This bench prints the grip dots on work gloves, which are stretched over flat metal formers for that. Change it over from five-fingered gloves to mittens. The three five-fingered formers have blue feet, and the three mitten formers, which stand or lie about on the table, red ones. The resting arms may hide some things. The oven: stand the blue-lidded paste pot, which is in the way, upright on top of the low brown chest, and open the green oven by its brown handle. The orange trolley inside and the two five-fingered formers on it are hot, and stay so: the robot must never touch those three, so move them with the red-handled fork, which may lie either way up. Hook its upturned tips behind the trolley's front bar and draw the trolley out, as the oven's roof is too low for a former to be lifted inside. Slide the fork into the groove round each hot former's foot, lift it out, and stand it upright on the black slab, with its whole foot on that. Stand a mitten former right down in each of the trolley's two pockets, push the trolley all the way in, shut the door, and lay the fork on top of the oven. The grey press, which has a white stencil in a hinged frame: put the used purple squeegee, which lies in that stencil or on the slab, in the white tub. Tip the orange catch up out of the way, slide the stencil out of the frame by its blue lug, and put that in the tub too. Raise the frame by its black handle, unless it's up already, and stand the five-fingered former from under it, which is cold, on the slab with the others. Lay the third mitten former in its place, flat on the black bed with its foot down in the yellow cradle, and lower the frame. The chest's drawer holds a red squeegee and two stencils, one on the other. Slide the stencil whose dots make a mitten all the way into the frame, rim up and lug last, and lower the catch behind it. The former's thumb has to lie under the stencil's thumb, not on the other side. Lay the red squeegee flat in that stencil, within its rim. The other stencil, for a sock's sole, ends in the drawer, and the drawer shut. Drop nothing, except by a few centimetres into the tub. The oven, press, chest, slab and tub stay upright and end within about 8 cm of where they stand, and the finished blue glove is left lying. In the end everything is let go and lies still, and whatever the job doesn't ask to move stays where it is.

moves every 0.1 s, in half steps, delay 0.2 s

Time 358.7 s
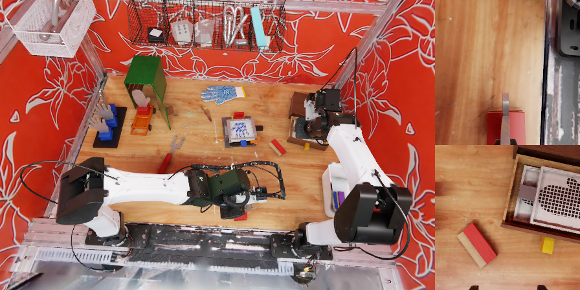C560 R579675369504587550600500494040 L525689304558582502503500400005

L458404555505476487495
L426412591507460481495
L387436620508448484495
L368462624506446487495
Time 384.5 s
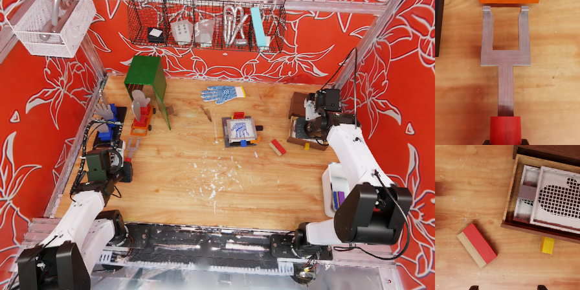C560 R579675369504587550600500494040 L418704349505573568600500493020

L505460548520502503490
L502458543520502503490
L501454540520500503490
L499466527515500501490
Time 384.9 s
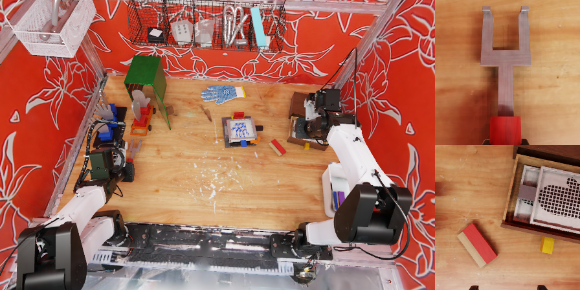C560 R579675369504587550600500494040 L419708350506575566600499492020

L499480515508500501490
L499480515508500501490
L499480516508500501490
L500480517508500501490
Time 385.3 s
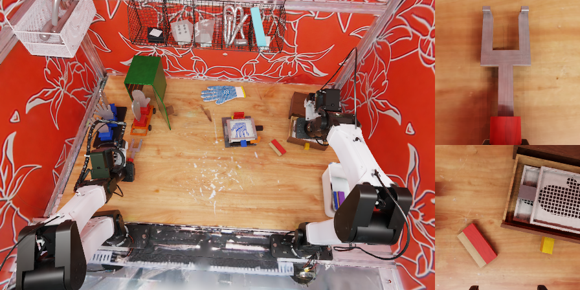C560 R579675369504587550600500494040 L419708350506575566600499492020

L500478517510500501490
L500476519510500501490
L500476519510500501490
L500476519510500501490
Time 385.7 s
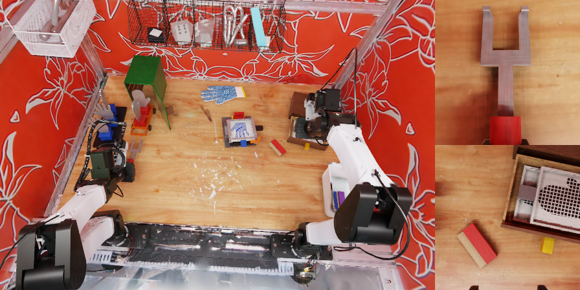C560 R579675369504587550600500494040 L419708350506575565600499492020

L500476519510500501490
L498476518510500501490
L498476518510500501490
L498476518510500501490
L500476519510500501490
L500476519510500501490
L498468525518500502490
L496460530525498502490
L498456537525500502490
L499458540523500502490
L501472534515500501490
L502478532510500501490
L503476528510500501490
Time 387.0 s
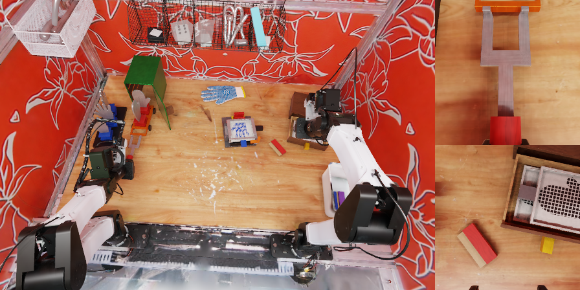C560 R579675369504587550600500494040 L418705353506571570600500492020

L501470528512500502490
L498474523512500502490
L499480516508500501490
L500486513506500500490
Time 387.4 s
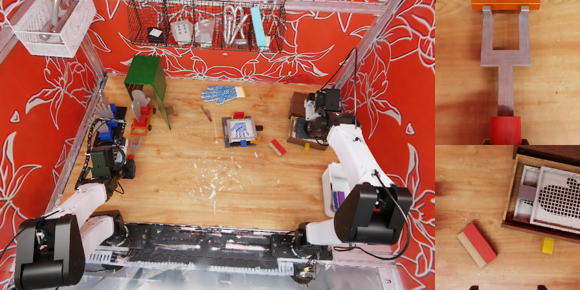C560 R579675369504587550600500494040 L419706354506572569600500492020

L499490508
L499494504502500501490
L497498501
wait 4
L501486515506500500490
L500474530510500501490
L501474534512500502490
L500472538512500502490
L501468545513500500490
L502466549513500500490
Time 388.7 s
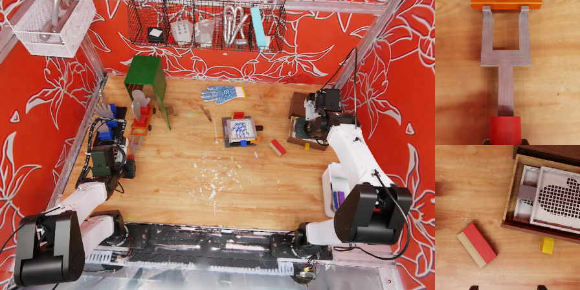C560 R579675369504587550600500494040 L419707354506572569600500492020

L504466556515500501490
L506464563516500501490
L506464574516498501490
L507464585515498501490
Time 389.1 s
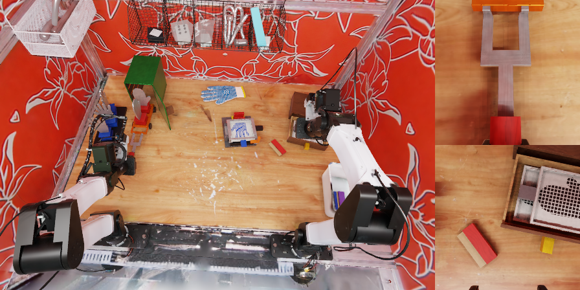C560 R579675369504587550600500494040 L419707358506573568600500492020

L507464591515498501490
L508466594515500499490
L508468592515500499490
L509470590513500500490
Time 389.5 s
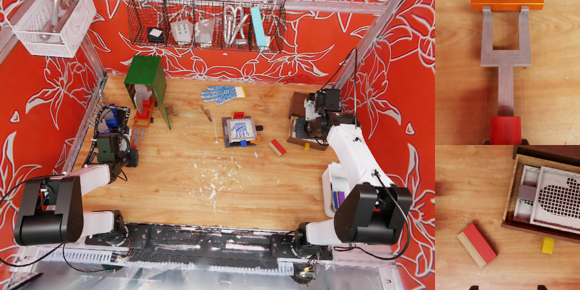C560 R579675369504587550600500494040 L420707366506574568600500492020

L509470590513500500490
L510470588513500500490
L511476584509500499490
L511480580506500500490
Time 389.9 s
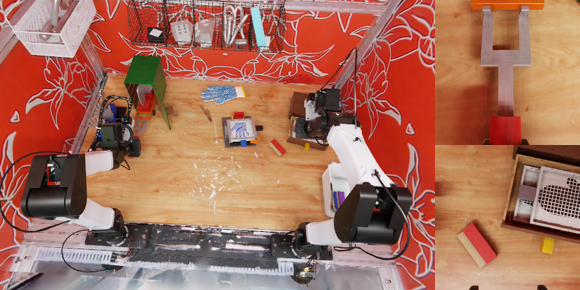C560 R579675369504587550600500494040 L420707375506574567600499492020

L511480578506500500490
L510480569506500500490
L509482554506500500490
L510482546508500501490
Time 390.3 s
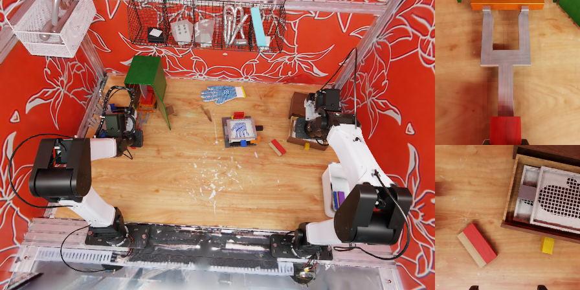C560 R579675369504587550600500494040 L421707385506574567600499491020

L508482543508500501490
L508482537508500501490
L508480537508500501490
L508480537508500501490
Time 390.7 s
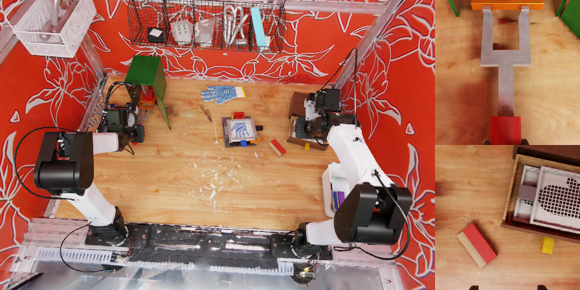C560 R579675369504587550600500494040 L421707391506574567600499491020

L510480539508500501490
L509480535509500499490
L507480528509500499490
L505484521507500498490
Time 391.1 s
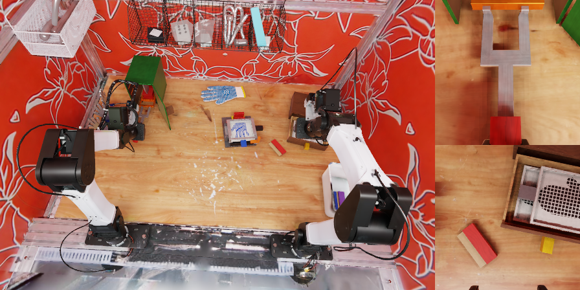C560 R579675369504587550600500494040 L422707393506574567600500491020

L502488518
L501490515504500499490
L501492515
L506490515
L506490515
L504490514
L503490516
L504492514
L504490514
L503490516
L504492514
L503490516
L504490514
L504490514
L504490514
L504490518
L504488520
L502488524
L502486526
L502486524
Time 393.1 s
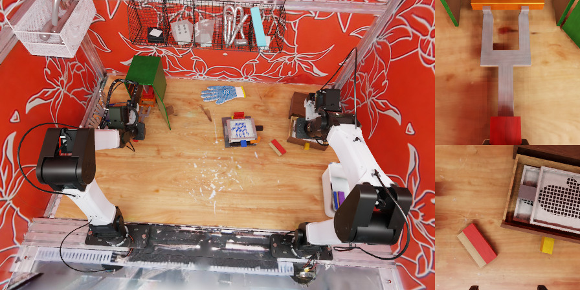C560 R579675369504587550600500494040 L422707394506574567600500491020

L503486522
L502488518
L500492513504500499490
L499496508
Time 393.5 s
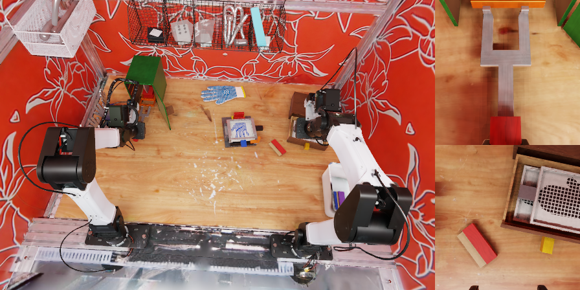C560 R579675369504587550600500494040 L422707394506575566600499491020

L499496508
L501496509
L501496509
L501496509
L501496509
L501496509
L501496509
L501496509
L501494509
L502494507
L502492507
L502492507
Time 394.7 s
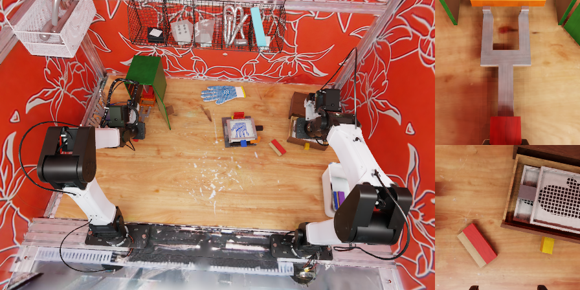C560 R579675369504587550600500494040 L422708394506575566600499492020

L502492507
L501490479504498499490
L501486449505494498490
L513470395492486497490
L528448353477480498490
L547426347478474501490
L556432344478470503490
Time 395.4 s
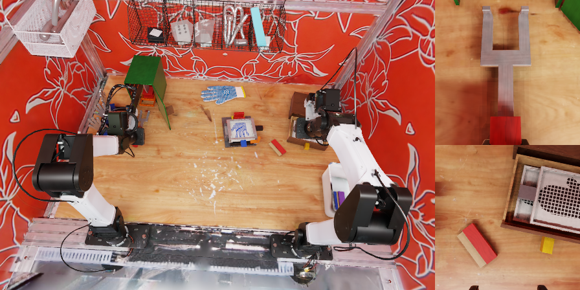C560 R579675369504587550600500494040 L422708388506574567600498493020

L566456351480464502490
L569470363484460503490
L595494397495466502490
L616502432508470501490
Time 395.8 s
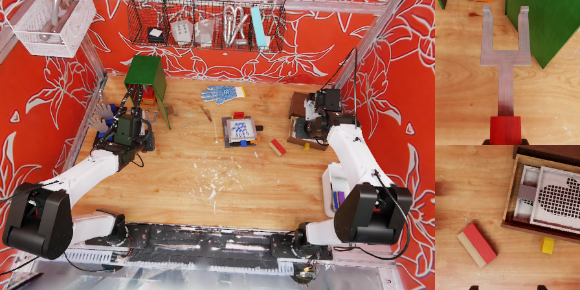C560 R579675369504587550600500494040 L439689369505572569600494499020

L608522493512480502490
L593542538513488505490
L533532581510490508490
L503510601507498511490
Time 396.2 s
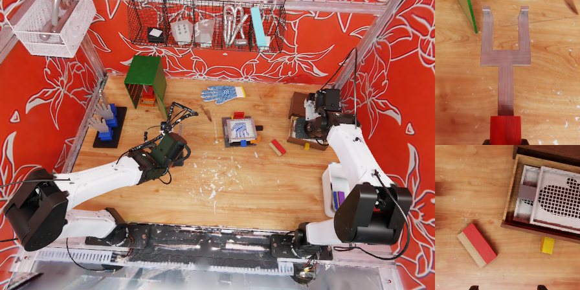C560 R579675369504587550600500494040 L464692359506573568600493499020

L456484578507500509490
L427480545506502508490
L404492496501508511490
L392498469496510511490
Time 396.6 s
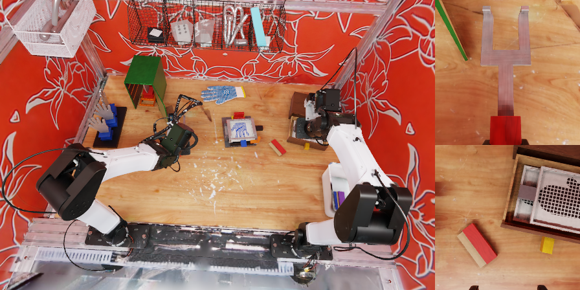C560 R579675369504587550600500494040 L464697373502570571600494503020

L387494478499512510490
L381492495501512511490
L384494523501510511490
L391496541501510511490
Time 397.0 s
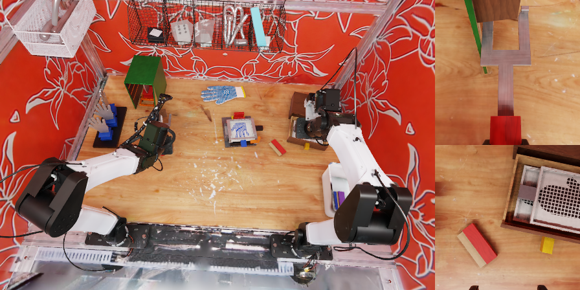C560 R579675369504587550600500494040 L448696373503569572600494501020

L405498560499506510490
L414498576499502510490
L437494584499500508490
L455490582500500506490
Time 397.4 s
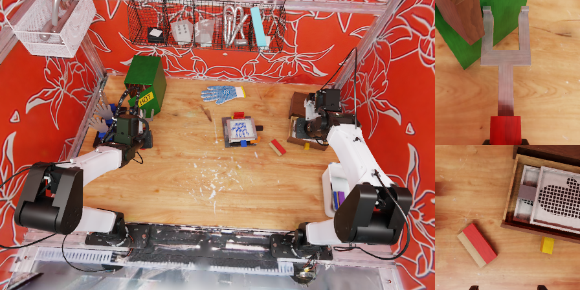C560 R579675369504587550600500494040 L431696380503569572600496500020

L474488563
L484486547501500504490
L488490530499498504490
L488494528497498503490
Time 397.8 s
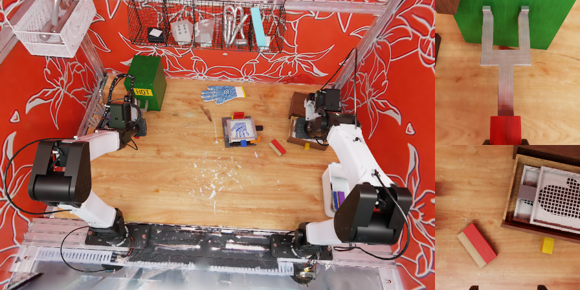C560 R579675369504587550600500494040 L424697392501570571600497501020

L488492521
L489492513
L489496501497496503490
L487504494494496504490
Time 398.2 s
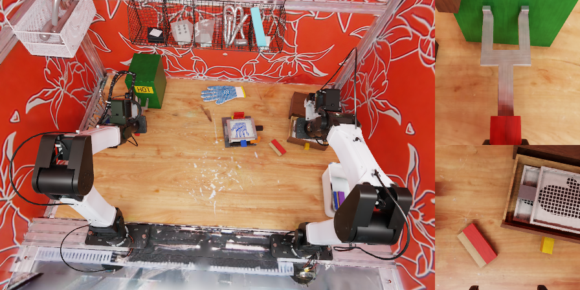C560 R579675369504587550600500494040 L424698395502571570600497500020

L487502494495496502490
L487502494495496502490
L487502494494496504490
L487502494495496502490
L487502494495496502490
L487502494494496504490
L487502494494496504490
L487502494494496504490
L487502494494496504490
L487504494494496504490
L489502494495496502490
L492504493
L494504494
